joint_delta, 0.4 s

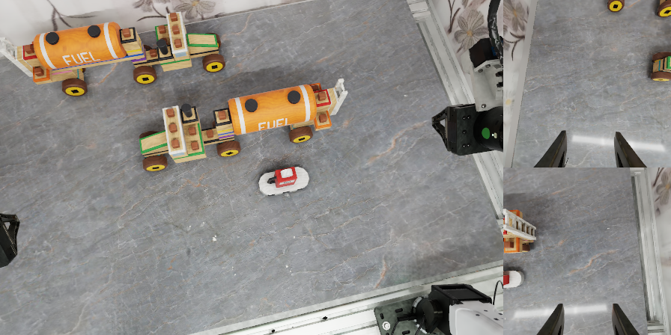R joints -11 74 75 -61 -3 -6, 309 -352 236, 50 -4 -87, -6 -100 1, 46. L joints 12 72 73 -61 4 6, 297 359 235, 50 5 -87, 10 -100 0, 46. Camera 162 7 759, 26 -6 -96, -22 -98 0

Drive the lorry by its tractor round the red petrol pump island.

done
